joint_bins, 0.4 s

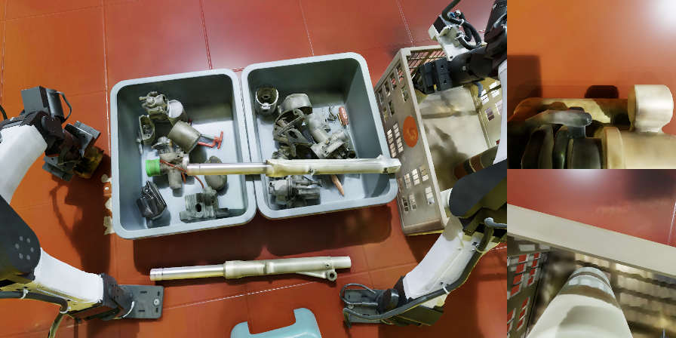R joints -15 130 129 -71 -13 -32, 505 -401 146, 36 14 -92, 34 -94 -1, 79. L joints 17 107 70 -43 -10 -47, 346 446 27, 11 21 -97, 91 -42 1, 92. Camera 102 -10 784, 27 2 -96, 2 -100 -1

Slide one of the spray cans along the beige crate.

128 128 128 128 128 128 126 128 128 129 127 129 128 144
